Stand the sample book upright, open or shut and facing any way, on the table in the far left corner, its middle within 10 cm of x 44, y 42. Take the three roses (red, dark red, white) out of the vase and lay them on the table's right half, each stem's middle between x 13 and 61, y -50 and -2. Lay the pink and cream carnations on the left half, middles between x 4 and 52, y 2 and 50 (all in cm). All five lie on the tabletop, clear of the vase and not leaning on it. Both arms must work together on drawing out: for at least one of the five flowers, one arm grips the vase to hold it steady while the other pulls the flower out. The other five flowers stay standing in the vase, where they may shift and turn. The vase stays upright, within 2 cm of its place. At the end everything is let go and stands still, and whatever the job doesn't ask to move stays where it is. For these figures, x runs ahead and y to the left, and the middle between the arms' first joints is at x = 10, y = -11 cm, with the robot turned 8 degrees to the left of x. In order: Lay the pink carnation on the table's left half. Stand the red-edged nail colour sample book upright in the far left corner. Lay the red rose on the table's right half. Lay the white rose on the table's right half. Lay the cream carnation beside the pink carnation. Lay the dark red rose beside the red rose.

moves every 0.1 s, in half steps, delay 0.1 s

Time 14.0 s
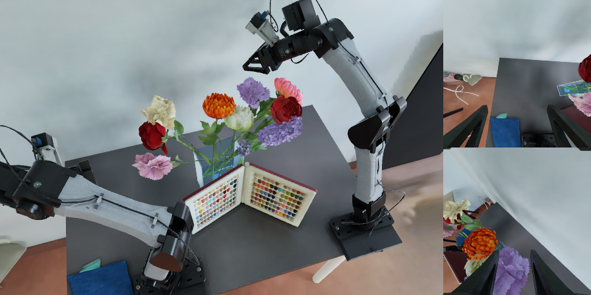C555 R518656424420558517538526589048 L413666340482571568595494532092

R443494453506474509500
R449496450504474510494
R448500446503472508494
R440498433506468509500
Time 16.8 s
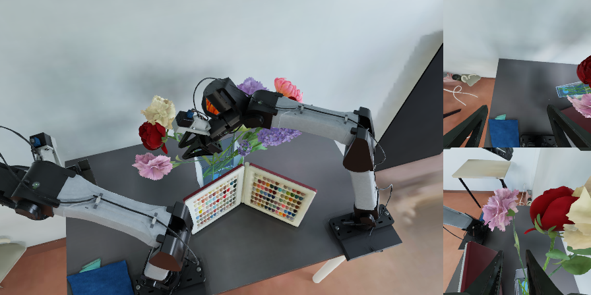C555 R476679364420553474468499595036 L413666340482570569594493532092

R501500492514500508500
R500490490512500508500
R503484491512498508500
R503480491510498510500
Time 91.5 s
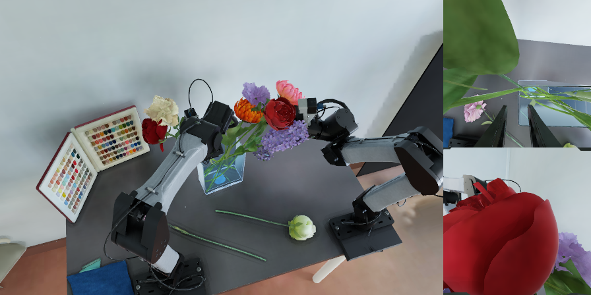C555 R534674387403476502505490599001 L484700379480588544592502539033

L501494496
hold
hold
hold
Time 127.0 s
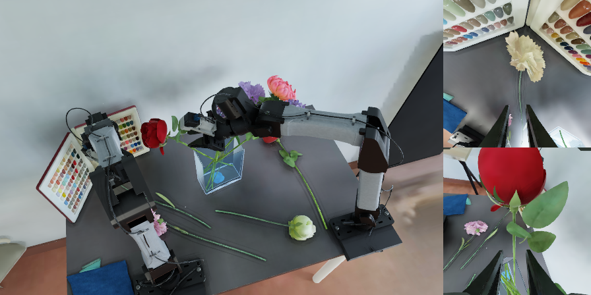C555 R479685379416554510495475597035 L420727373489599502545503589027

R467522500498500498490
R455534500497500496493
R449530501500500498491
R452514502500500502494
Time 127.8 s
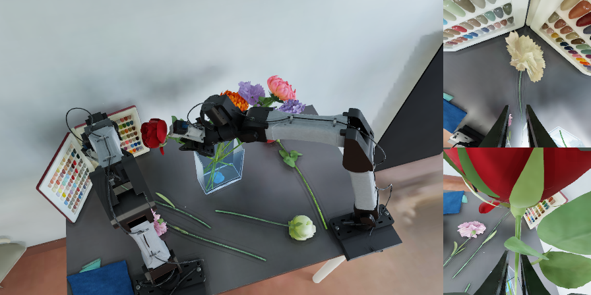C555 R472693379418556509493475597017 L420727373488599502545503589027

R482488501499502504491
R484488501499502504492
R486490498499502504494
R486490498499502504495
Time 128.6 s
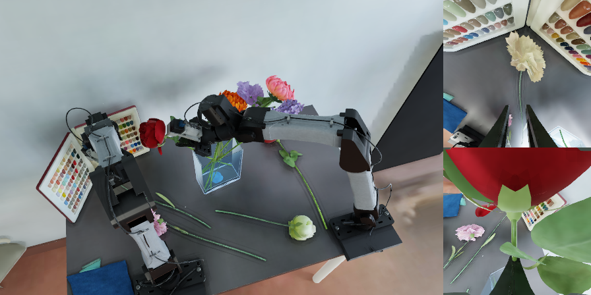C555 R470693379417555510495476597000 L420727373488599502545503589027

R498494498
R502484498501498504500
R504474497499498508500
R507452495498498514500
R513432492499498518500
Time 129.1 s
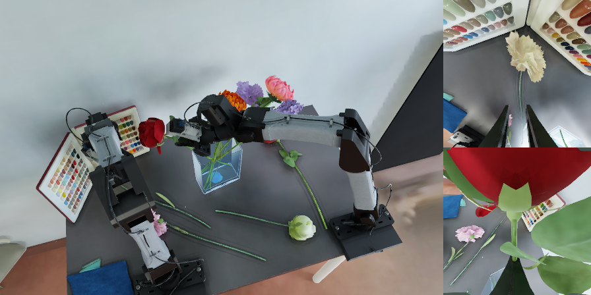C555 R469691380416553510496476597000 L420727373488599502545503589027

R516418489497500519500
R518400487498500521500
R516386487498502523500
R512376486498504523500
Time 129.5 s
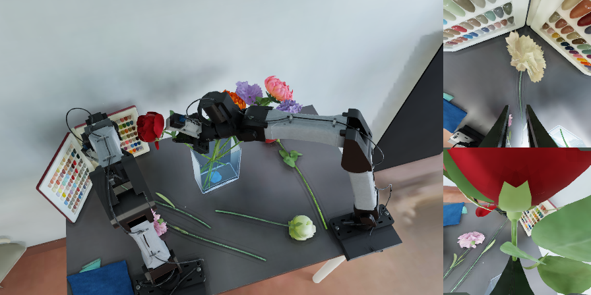C555 R468684379412547510498477597000 L420727373488599502545503589027

R508372488498508521500
R509372492497510519500
R508374499497514519500
R507386503497518517500
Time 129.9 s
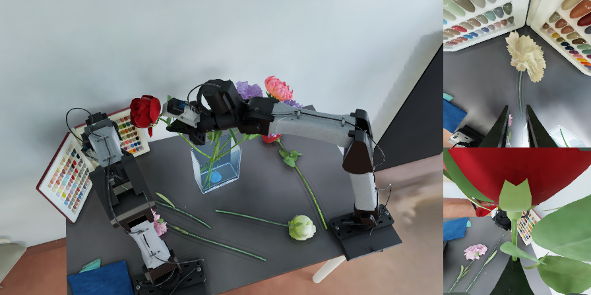C555 R466662376407536512504478597000 L420727373488599502545503589027

R506398509495522517500
R500414514492524514500
R506428521490528512500
R511428527490530514500
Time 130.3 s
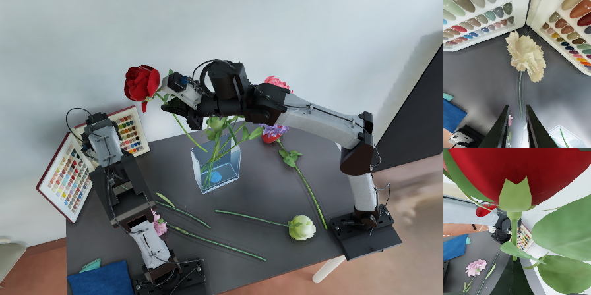C555 R466645376405526520514480597000 L420727373488599502545503589027

R530422531491532516500
R545416535491534518500
R546432532491530516500
R544450529492526514500
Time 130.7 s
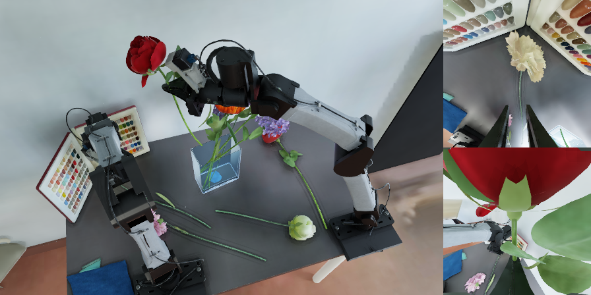C555 R470630379407516532530486594000 L420727373488599502545503589027

R532478521493518505500
R527484514496512503500
R526484508498508502500
R523484504498506502500
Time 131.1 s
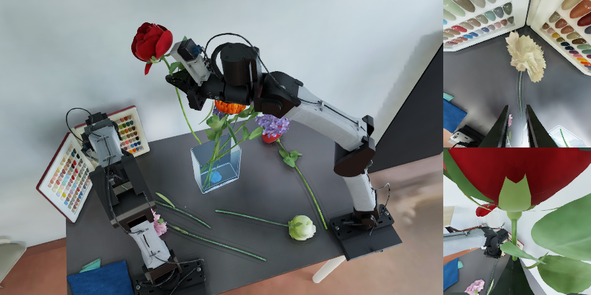C555 R471629381408515537536488593000 L420727373488599502545503589027

R523484502
R523484502
R523484502
R518490501
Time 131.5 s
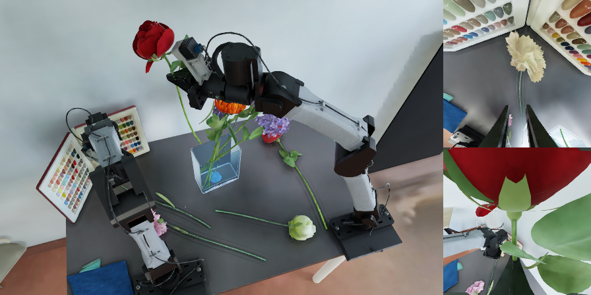C555 R472627381409514539537489592000 L420727373488599502545503589027

R509500503
R498510502
R492518503
R492516503
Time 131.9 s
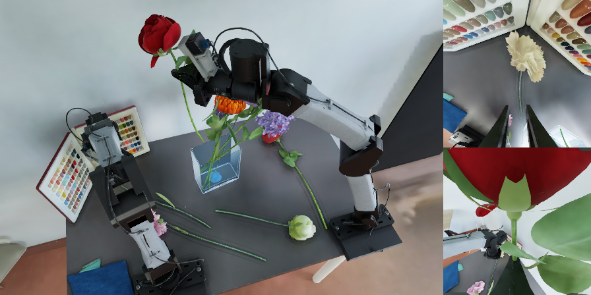C555 R474625381409513539538490592000 L420727373488599502545503589027

R494514503
R496506503
R496502503
hold
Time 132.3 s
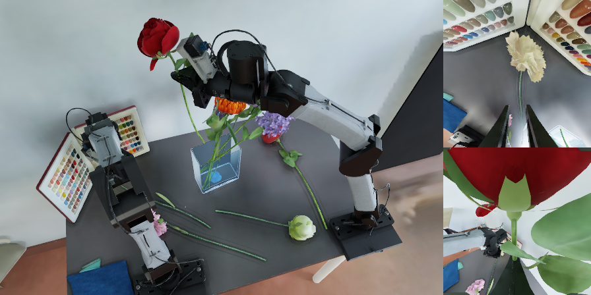C555 R474627381409515539538489592000 L420727373488599502545503589027

hold
R513502506493500495500
R530506511486502492500
R553502515478502492500
R573498524472504493500
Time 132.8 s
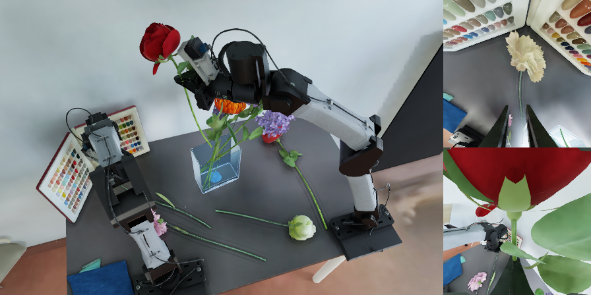C555 R477633382412526539538492592000 L420727373488599502545503589027

R576478519473504499500
R587460509474504505500
R592462502472504503500
R586470501474504503500
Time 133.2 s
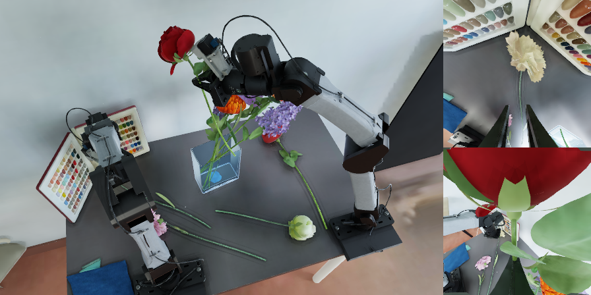C555 R489636386417541538542502591000 L420727373488599502545503589027

R585472499476506502500
R587478497476506500500
R591482496475506498500
R591478500480508501500
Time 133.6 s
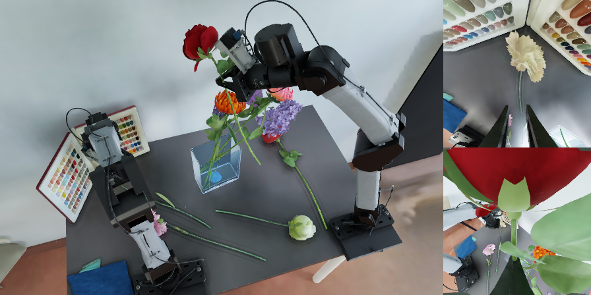C555 R503637387422552536548511587000 L420727373488599502545503589027

R591472500482508503500
R595474499484508501500
R565482499488504502500
R560478504491504506500
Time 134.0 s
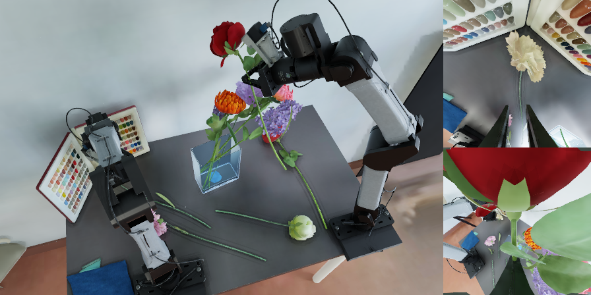C555 R517636389427557537554517582000 L420727373488599502545503589027

R570480504490506504500
R589482507490508500500
R565482501494506503500
R560480506497504505500
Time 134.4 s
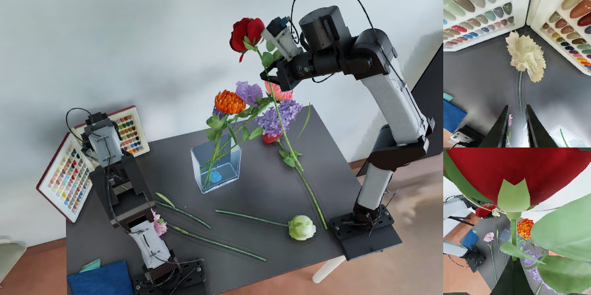C555 R529635391430560538560521578000 L420727373488599502545503589027

R569488510494506501500
R582498518493508497500
R552494509
R547500512498500498500
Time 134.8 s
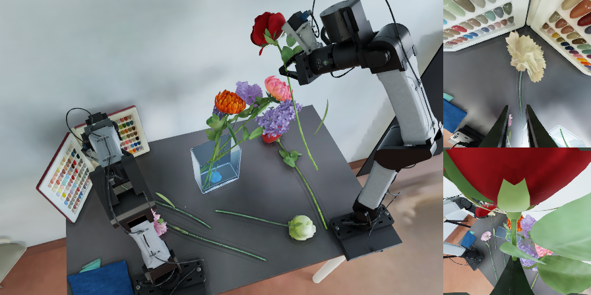C555 R539634395434562541566522572000 L420727373488599502545503589027

R552518521493502493500
R555528535492506489500
R544538543490502490500
R535546547490500488500
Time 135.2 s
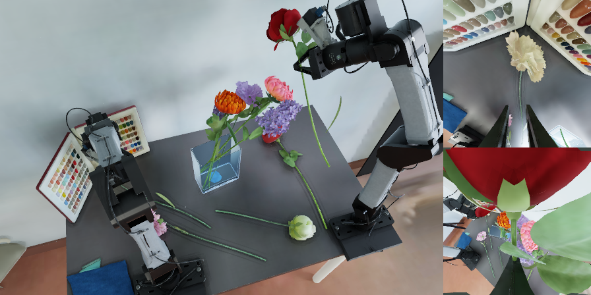C555 R549637402439567543571522566000 L420727373488599502545503589027

R529556550487498486500
R519566551485496486500
R512576557481496485500
R507580562479496485500
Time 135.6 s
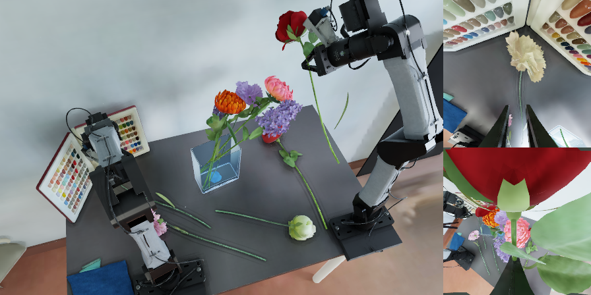C555 R555645410446573541576521562000 L420727373488599502545503589027

R502558544486494490500
R504562536484494491500
R508568535484494491500
R512580545482496489500
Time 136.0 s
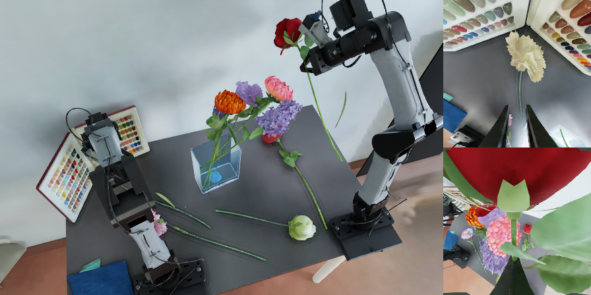C555 R557654417451579536577521560000 L420727373488599502545503589027

R504568536484496491500
R505572530482494489500
R508576525482494489500
R513590528480494487500
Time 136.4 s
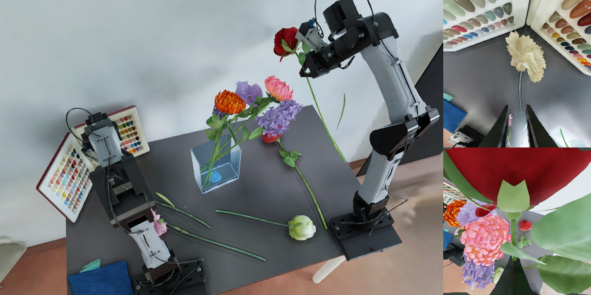C555 R560666422457586528579521557000 L420727373488599502545503589027

R508572523482494491500
R509574515482494489500
R510580510482494489500
R514596510479496485500
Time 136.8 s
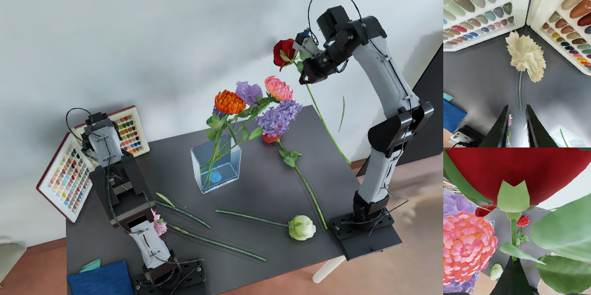C555 R561675424461590521580522556000 L420727373488599502545503589027

R514574510484496489500
R516576509483498487500
R518584509483498485500
R521600506480498481500
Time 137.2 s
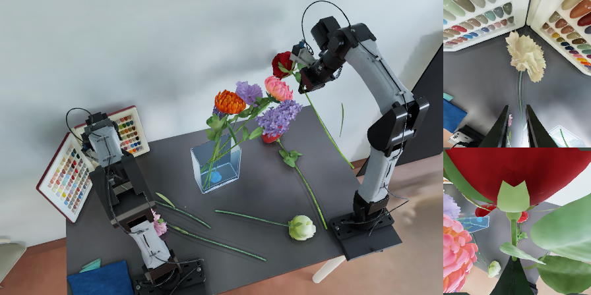C555 R563686424467593513581521554000 L420727373488599502545503589027

R517582505483498485500
R519580507485498484500
R522584508487498486500
R527598505485500482500
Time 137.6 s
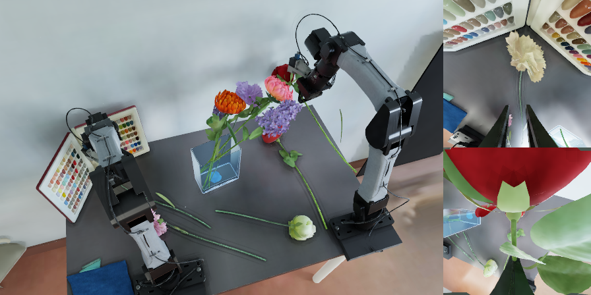C555 R565697425474596507583519553000 L420727373488599502545503589027

R523582502487498484500
R525580502489500484500
R527582503493500485500
R533596500493500481500
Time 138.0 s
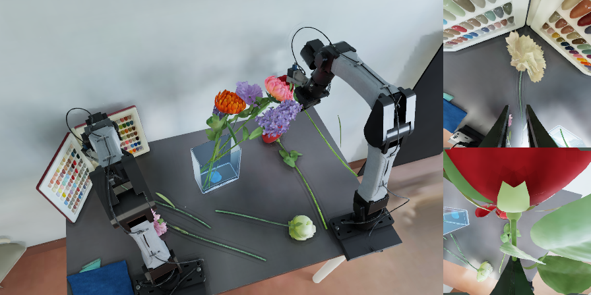C555 R567709426481598504584514552000 L420727373488599502545503589027

R530576497493500485500
R533574494495500485500
R537580491500502486500
R546590486501502484500
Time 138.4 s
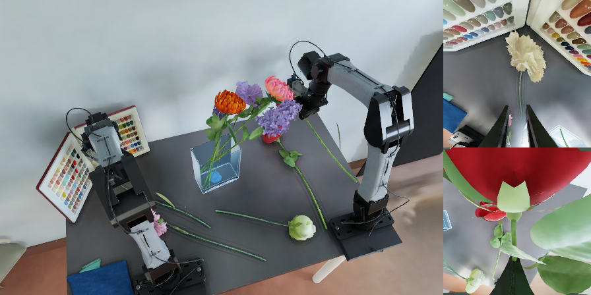C555 R571721426487599504586509551000 L420727373488599502545503589027

R538558485500500488500
R536548486504500489500
R534552488511500492500
R535550482506500491500
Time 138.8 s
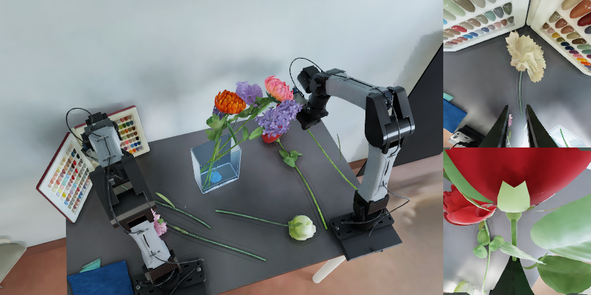C555 R575734425493599507587503549000 L420727373488599502545503589027

R531548482503498491500
R521544492503498495500
R515536493
R513530492
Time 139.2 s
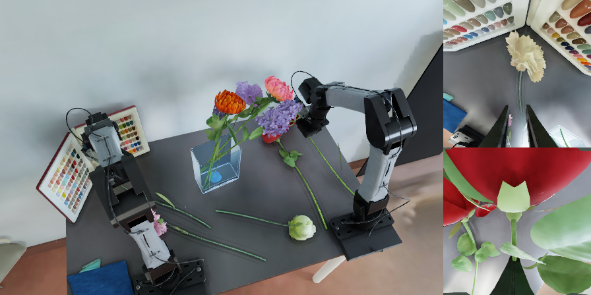C555 R578742423496599509587499549000 L420727373488599502545503589027

R511520492498498498528
R511516492498498498528
R509514492498498498516
R509512492
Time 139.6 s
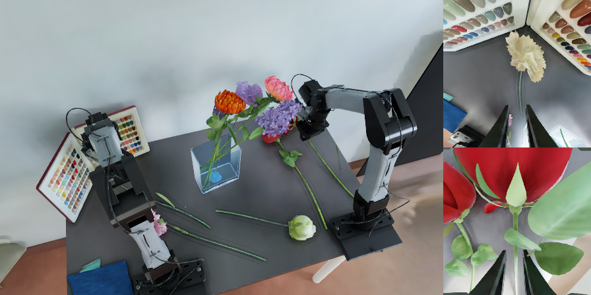C555 R578743423495599510587499549028 L420727373488599502545503589027

R509510492
R509510492
R507494495
R504480497
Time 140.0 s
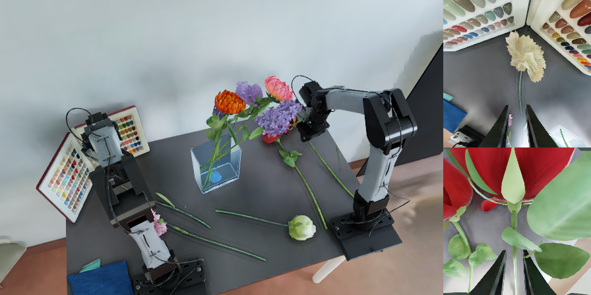C555 R579744422496600509587499550028 L420727373488599502545503589027

R502452498
R499424506
R493392519511500504500
R491376528515500505500
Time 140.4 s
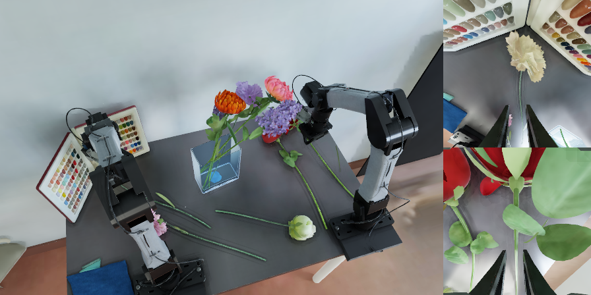C555 R581738419498600503587500550028 L420727373488599502545503589027

R492390524513500506500
R493410519513500506500
R495440515511500504500
R495458515509500505500
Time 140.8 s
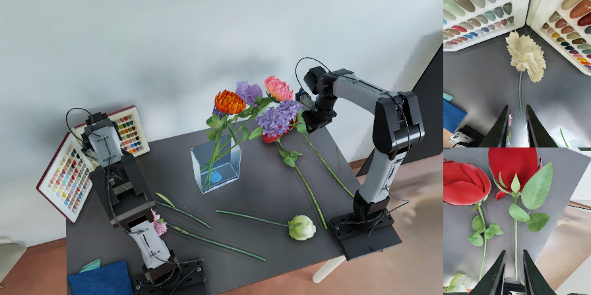C555 R580725420497600505587499550028 L420727373488599502545503589027

R495468515509500503500
R496472513509500503500
R496472513509500503500
R494474513507500503500
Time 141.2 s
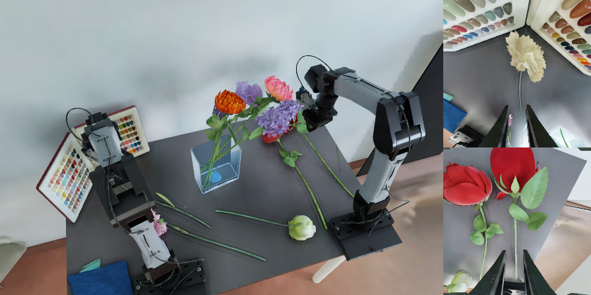C555 R580725420497600506587499550028 L420727373488599502545503589027

R496476511507500503500
R497484507
R498492502
hold
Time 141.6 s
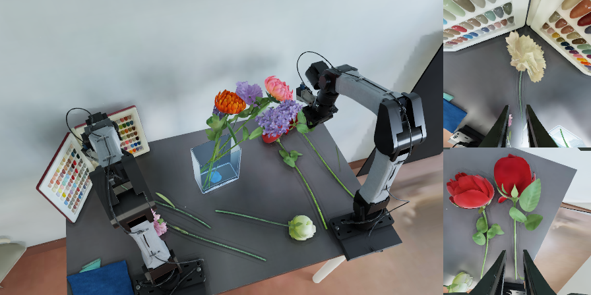C555 R580722422496600509587499550028 L420727373488599502545503589027

hold
hold
hold
hold
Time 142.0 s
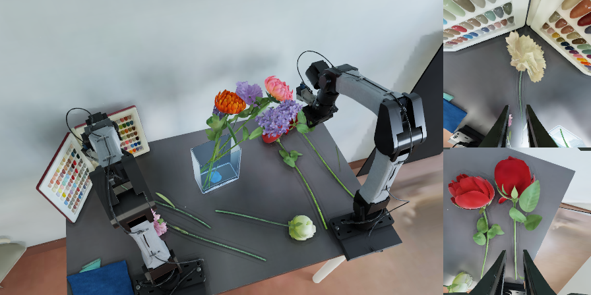C555 R580721422496599509587499550028 L420727373488599502545503589027

hold
hold
hold
hold
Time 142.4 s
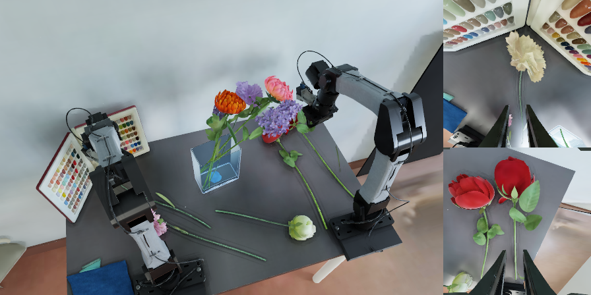C555 R580721422496599509587499550028 L420727373488599502545503589027

hold
hold
hold
hold
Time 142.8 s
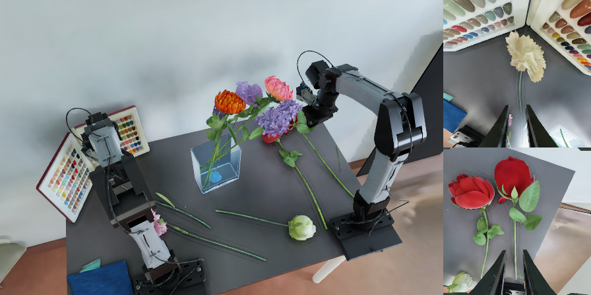C555 R580721422496599509587499550028 L420727373488599502545503589027

done
